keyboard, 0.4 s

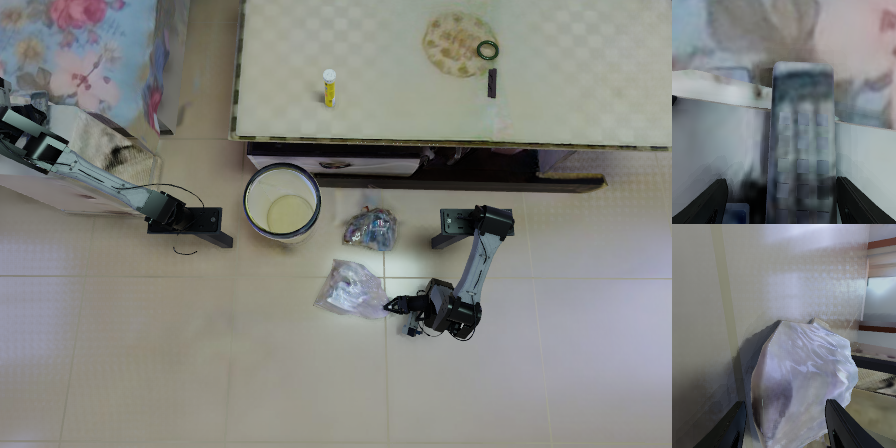R 209 1360 -35, -86 49 -15, -50 -86 4, 55. L -920 951 534, -7 82 56, 99 0 12, 75. Camera 1409, 0 98 21, 100 0 0

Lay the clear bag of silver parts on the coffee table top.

R> a11 s2 x1 L> x1
